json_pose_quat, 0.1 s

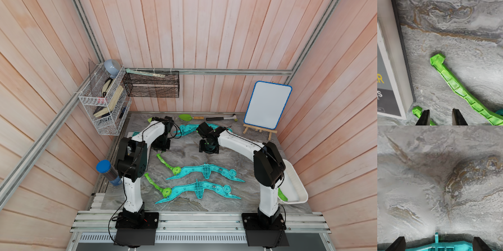R 356 -53 95, 30 2 -96, -6 -100 -4, 63. L 347 233 91, -1 21 -98, -2 -98 -21, 22. Camera -128 67 886, 65 -1 -76, 0 -100 1
{"right": {"position": [0.356, -0.053, 0.095], "rotation": [0.014, -0.988, 0.033, -0.149], "gripper": 0.063}, "left": {"position": [0.347, 0.233, 0.091], "rotation": [0.106, -0.994, 0.007, 0.008], "gripper": 0.022}}

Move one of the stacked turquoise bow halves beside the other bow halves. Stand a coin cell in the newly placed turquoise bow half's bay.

{"right": {"position": [0.399, -0.060, 0.087], "rotation": [-0.002, -0.986, 0.025, -0.162], "gripper": 0.064}, "left": {"position": [0.356, 0.242, 0.095], "rotation": [0.120, -0.988, 0.093, 0.025], "gripper": 0.021}}
